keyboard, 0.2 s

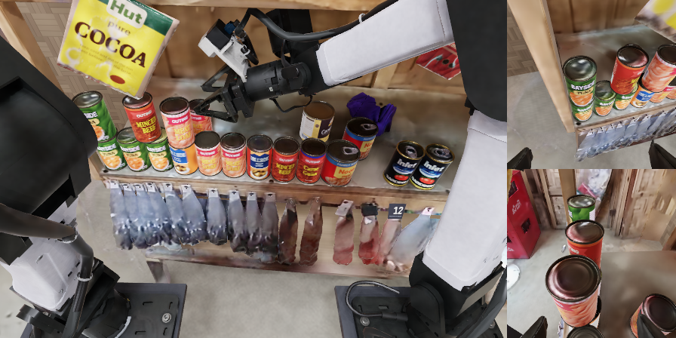R -90 314 465, -94 34 11, 11 -1 99, 65. L -337 272 338, 28 48 83, 95 -1 -31, 85. Camera 494, 0 74 67, 100 0 0

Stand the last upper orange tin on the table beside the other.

R> a1 s1
